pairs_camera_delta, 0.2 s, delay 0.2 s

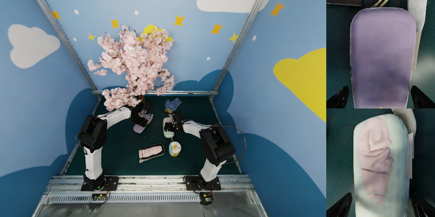R 55 163 856, -35 27 90, 93 18 31, 90. L -185 120 875, 8 45 89, 91 32 -24, 89. Camera 803, 2 -63 -78

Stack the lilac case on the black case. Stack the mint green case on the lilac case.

R: position x=-7 y=-5 z=+12 rotation rx=-0.3 ry=-0.4 rz=-0.9 grip=+1 | L: position x=+2 y=+7 z=+14 rotation rx=-1.3 ry=+0.5 rz=+1.0 grip=+1
